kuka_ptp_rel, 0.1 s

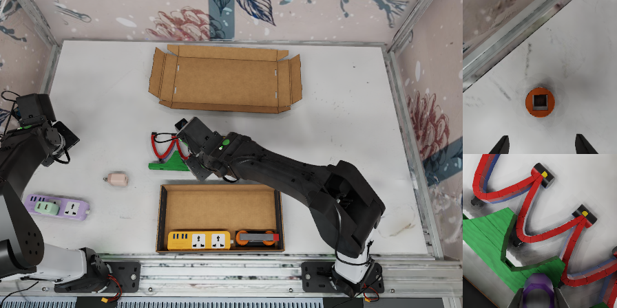R joints 54 114 83 -33 5 9, 293 58 67, 32 29 -90, 67 -74 0, 25. L joints 17 91 54 -27 -16 -29, 329 447 70, 32 38 -87, 76 -65 -1, 55. Camera -12 -4 847, 38 -2 -92, 0 -100 2

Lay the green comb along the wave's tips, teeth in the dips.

R: PTP_REL {A1 -0.02, A2 -0.05, A3 -0.01, A4 -0.10, A5 -0.06, A6 -0.08}
R: GRIP(0.0)
L: GRIP(55.9)
